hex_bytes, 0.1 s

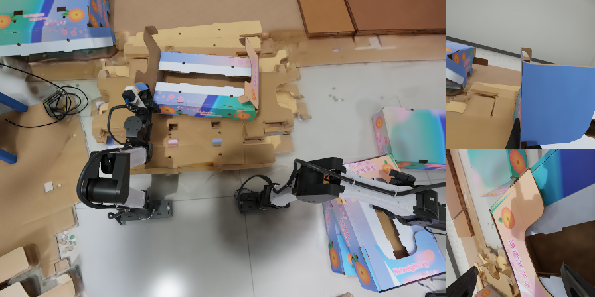R 549 780 186, 31 74 60, -20 67 -72, 89. L -256 778 534, 1 -16 99, 97 -25 -5, 3. Camera 1017, 3 93 36, 100 -3 0

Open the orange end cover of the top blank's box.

7DE7EC81981F7C879F077800800800800800800FFF
